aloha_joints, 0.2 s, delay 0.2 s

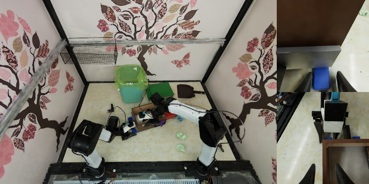R joints 38 106 79 -46 -39 -64, 252 21 120, -21 63 -75, 95 30 -1, 36. L joints -18 96 19 31 48 37, 239 100 21, 21 -84 -50, -97 -25 1, 44. Camera -124 62 889, 64 0 -76, -2 -100 -1
[-0.306, 1.672, 0.332, 0.537, 0.842, 0.637, 0.47, 0.658, 1.849, 1.386, -0.811, -0.679, -1.112, 0.39]

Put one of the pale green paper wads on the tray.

[-0.294, 1.664, 0.316, 0.524, 0.838, 0.635, 0.48, 0.656, 1.822, 1.452, -0.927, -0.661, -1.115, 0.38]
